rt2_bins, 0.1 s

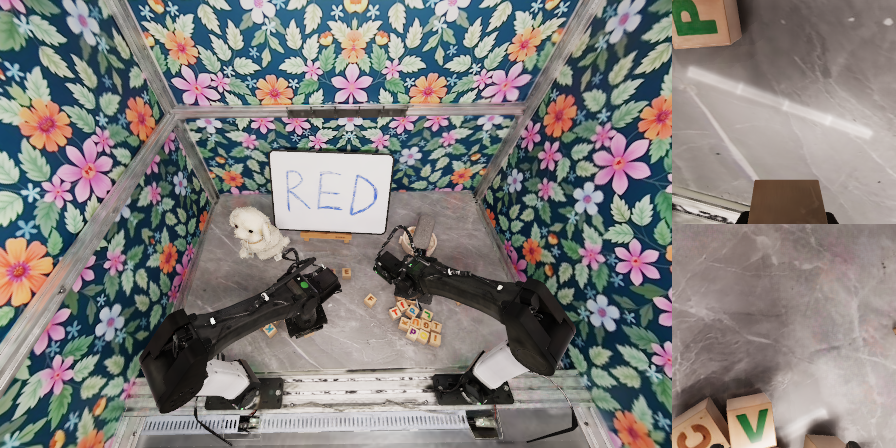R 255 -193 89, 33 -39 -86, -38 -89 25, 51. L 144 140 88, -3 1 -100, 36 -93 -2, 29. Camera -100 61 875, 62 -1 -79, -2 -100 0

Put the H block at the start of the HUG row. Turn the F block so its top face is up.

0 128 119 128 130 134 132 114 127 122 126 128 128 121 255
